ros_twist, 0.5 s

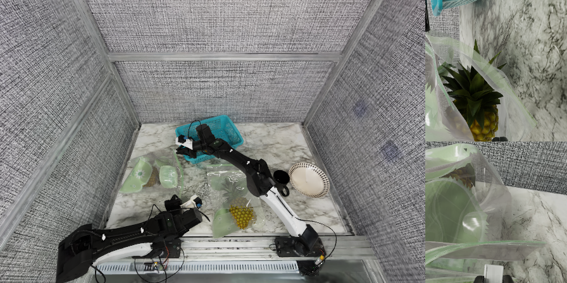R 427 243 134, -2 94 -35, 99 7 14, 14. L 193 241 95, 87 22 -43, -40 -16 -90, 0. Camera -121 66 887, 63 0 -78, -1 -100 0

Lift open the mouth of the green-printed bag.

right_twist: {linear: {x: 0.000, y: 0.000, z: 0.001}, angular: {x: 0.00, y: 0.00, z: 0.00}}
right_gripper: {position: 0.012}
left_twist: {linear: {x: 0.059, y: 0.002, z: 0.009}, angular: {x: 0.01, y: -0.06, z: 0.01}}
left_gripper: {position: 0.000}
